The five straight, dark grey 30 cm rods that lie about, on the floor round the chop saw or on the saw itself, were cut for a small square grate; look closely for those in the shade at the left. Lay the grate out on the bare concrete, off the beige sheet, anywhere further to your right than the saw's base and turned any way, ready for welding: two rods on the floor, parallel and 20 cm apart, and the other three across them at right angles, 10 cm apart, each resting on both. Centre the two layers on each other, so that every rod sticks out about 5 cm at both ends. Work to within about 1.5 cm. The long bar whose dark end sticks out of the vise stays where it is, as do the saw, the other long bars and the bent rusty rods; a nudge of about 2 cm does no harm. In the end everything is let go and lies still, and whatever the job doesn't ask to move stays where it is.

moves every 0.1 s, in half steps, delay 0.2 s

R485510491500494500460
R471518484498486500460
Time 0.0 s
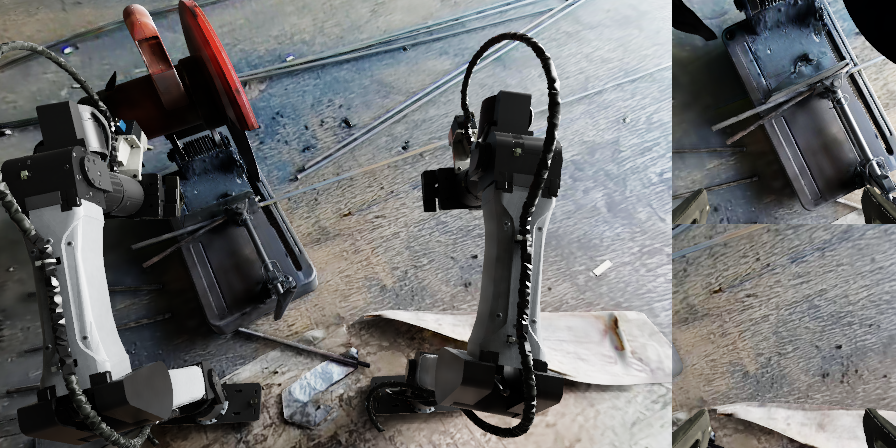C559 R549640347499590544600498506093 L420638343497588548600499506093

R454528471498478498460
R442526468504472498479
R435528464506468498488
R433528464508466497500
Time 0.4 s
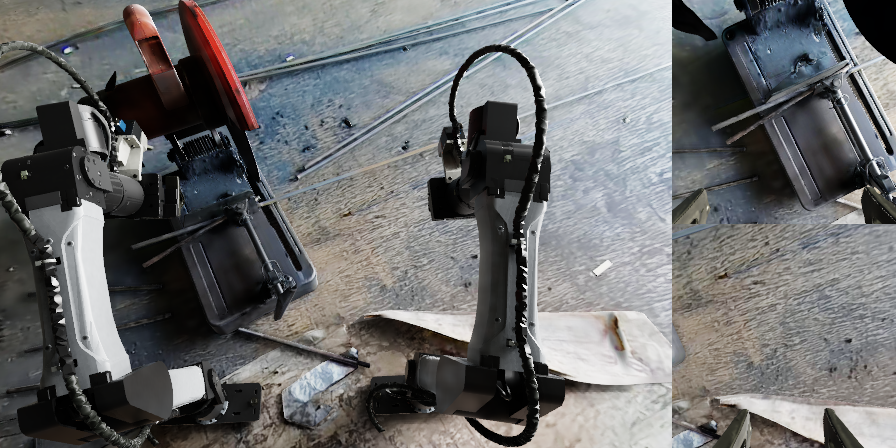C559 R545645344496592539599499512040 L420638343497588548600499506093

R438526472508466499500
R438530472506466500500
R438532472506466500500
R438532472506466502500
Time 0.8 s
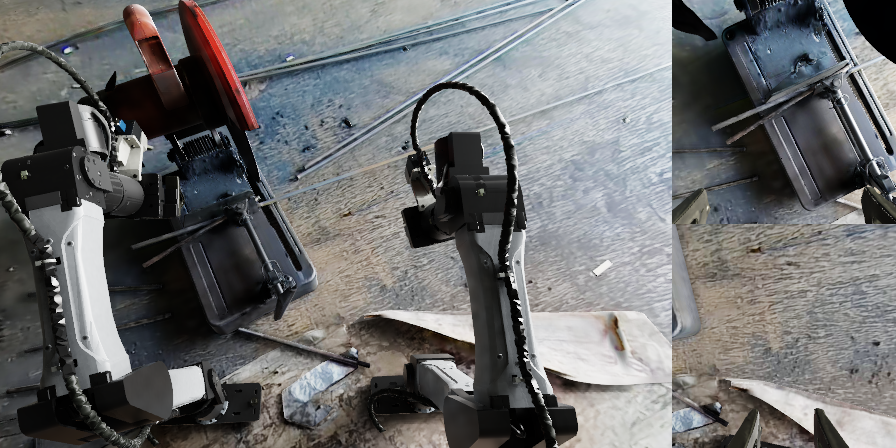C559 R535651336490592537596499529034 L420638343497588548600499506093

R438532470508466501500
R438532470508464501500
R440530472508466501500
R442532472508466503500
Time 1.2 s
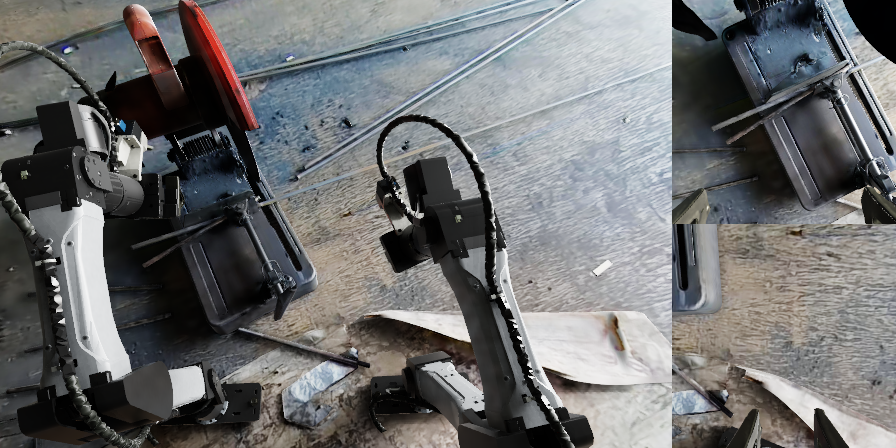C559 R525658330484593533589499546034 L420638343497588548600499506093

R440534472506466504500
R444532474506470504500
R442532472506468506500
R440534470506468506500
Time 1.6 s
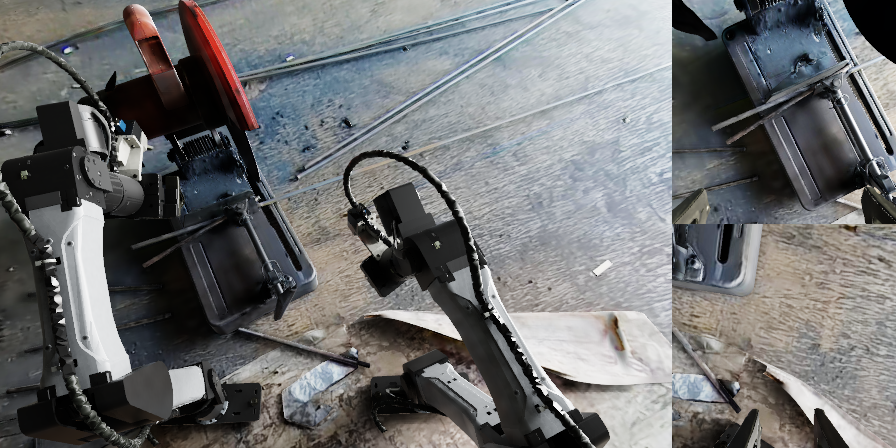C559 R516666323478593528578499563034 L420638343497588548600499506093

R444532472506472506500
R440532470507470508500
R440532470507472508500
R442530472507472508500
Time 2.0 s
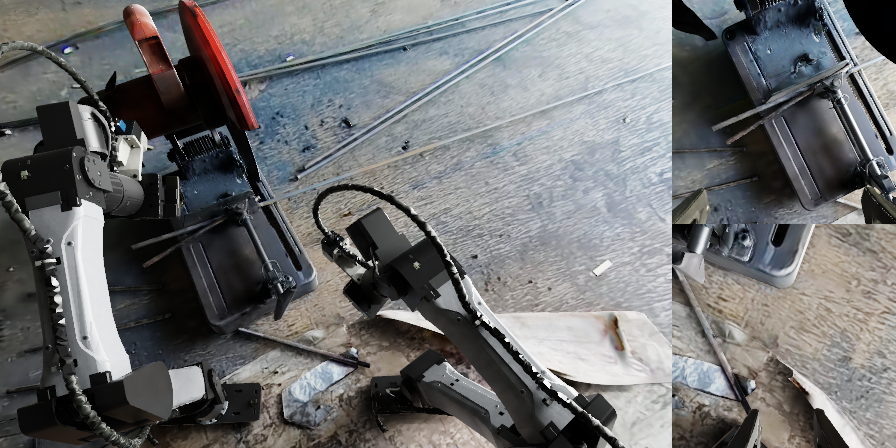C559 R507673316473593523564500577034 L420638343497588548600499506093

R442532470507472508500
R442532472507474508500
R442532470507474508500
R457518485505484508500
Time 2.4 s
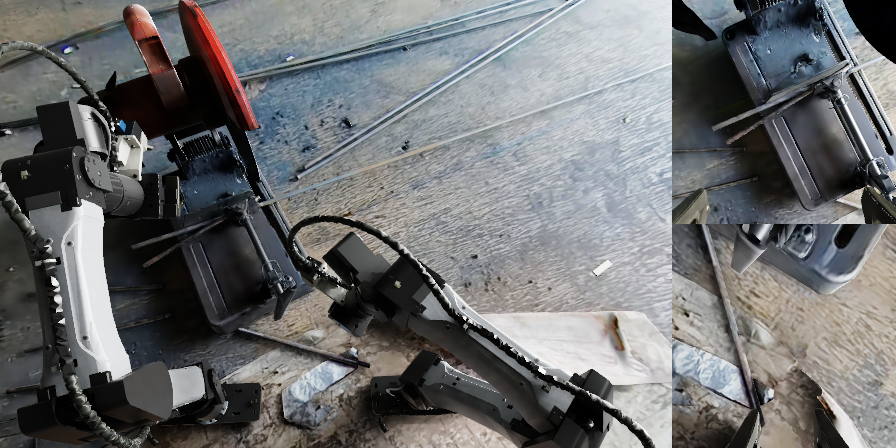C559 R500680309469593517549501587034 L420638343497588548600499506093

R461514489505488508500
R463512490505488508500
R465516484505486508500
R469514488502488506500
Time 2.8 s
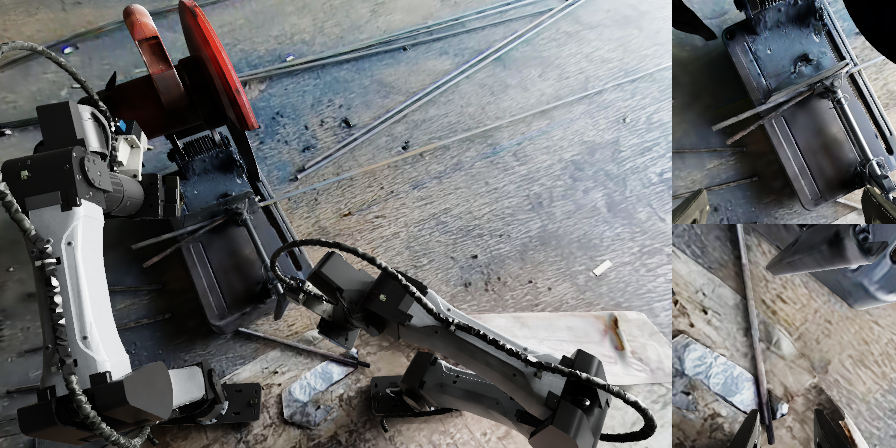C559 R494684305466593514539500592034 L420638343497588548600499506093

R473508492502492506500
R476506494502492506500
R477506491502494506500
R479508491502494506500
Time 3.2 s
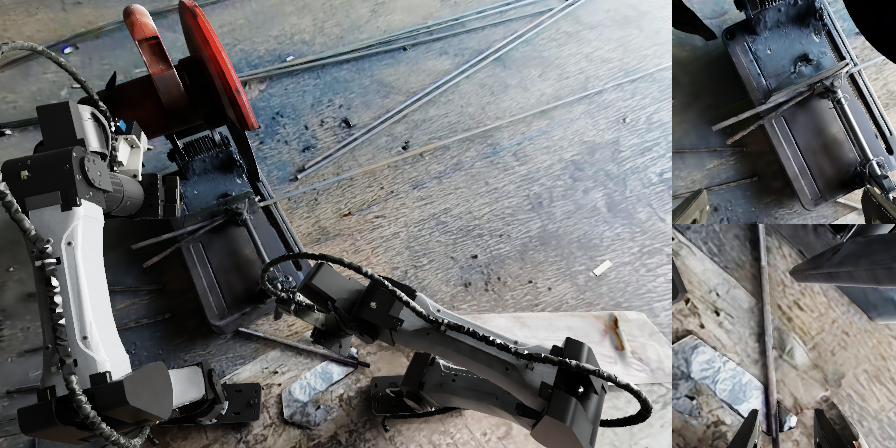C559 R491687302464593512532500595034 L420638343497588548600499506093

R479508491502494506500
R482506495502494504500
R486502497
R488498501
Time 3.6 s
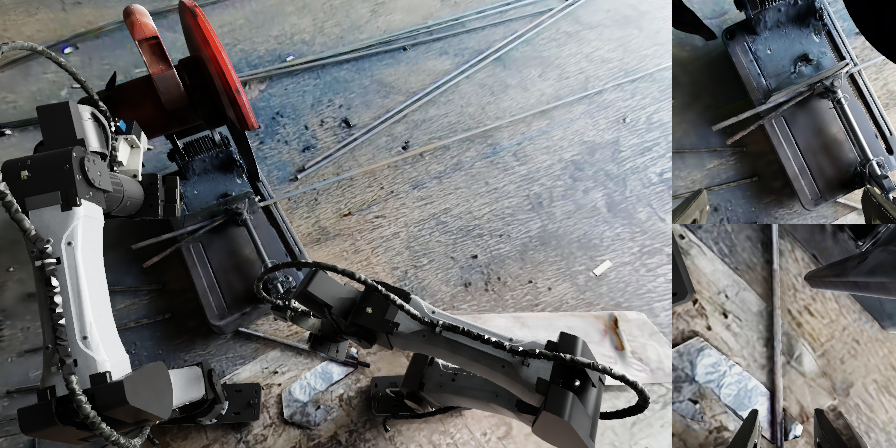C559 R489689300463592511528500596034 L420638343497588548600499506093

R490496501
R492496503
R492496503
R492498503
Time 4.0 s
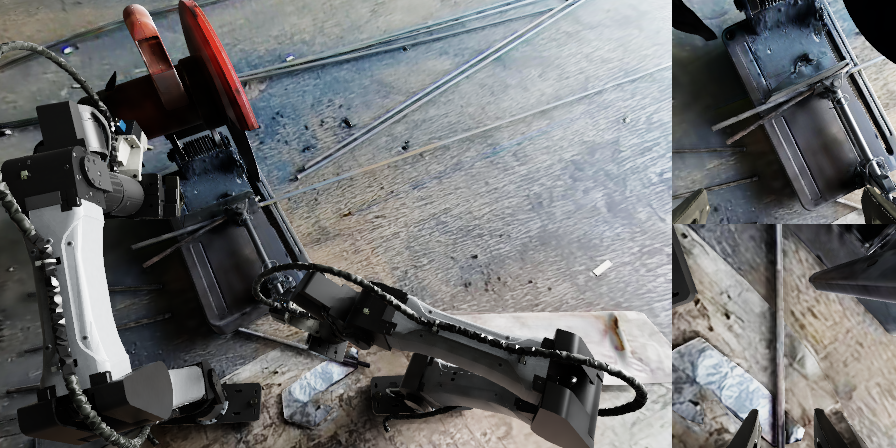C559 R488689300463592510527500596034 L420638343497588548600499506093

R494498500
hold
hold
hold
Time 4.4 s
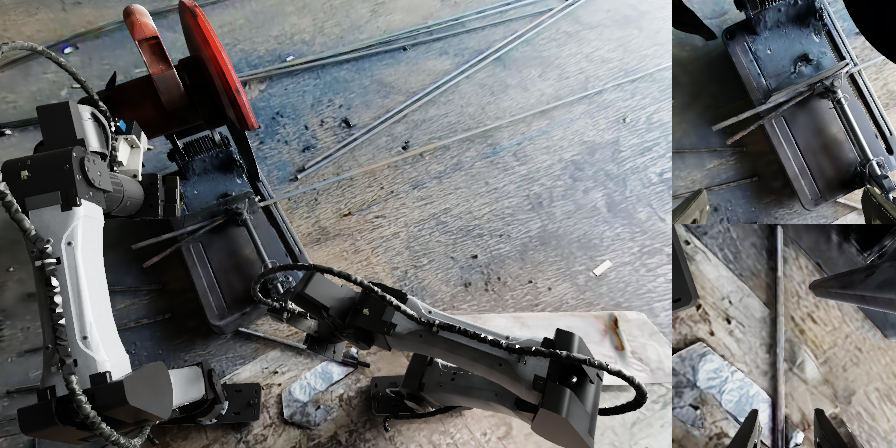C559 R487689300462592511527500596034 L420638343497588548600499506093

hold
R502528496
R501554492
R501574492
R494574496
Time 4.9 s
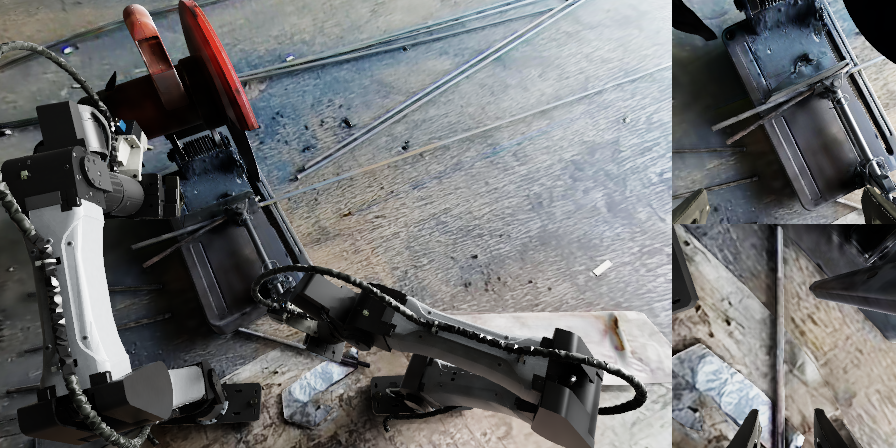C559 R487691300462592511527500596034 L420638343497588548600499506093

R486542503503500508500
R482534505505500510500
R480530507505500510500
R486536505503500508500
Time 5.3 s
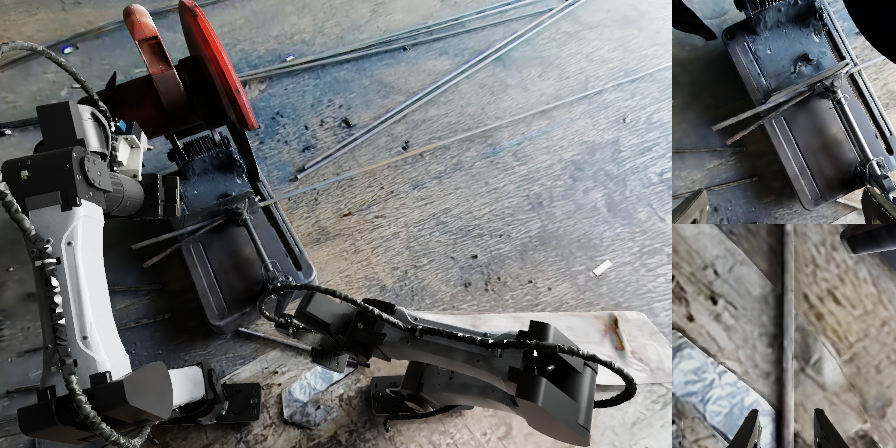C559 R489703298465593509527501596034 L420638343497588548600499506093

R488526505
R488518507502500506500
R486514507502500506500
R492518505
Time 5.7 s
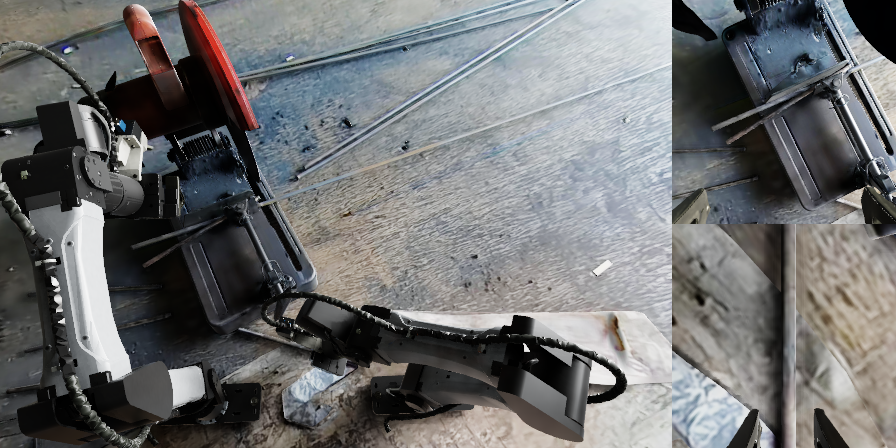C559 R488709298463593509526501596034 L420638343497588548600499506093

R494518504
R494516504
R494516504
R496516504
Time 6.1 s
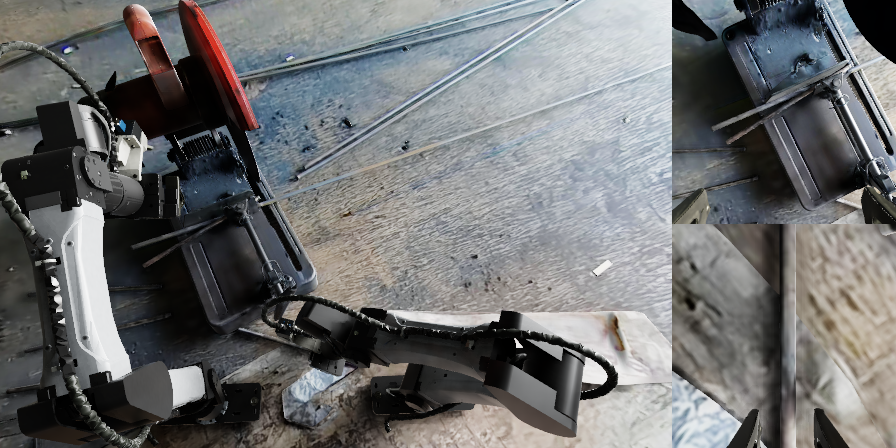C559 R488712298463592510526501596034 L420638343497588548600499506093

R496512504
R500510502
R504510500
R508510497
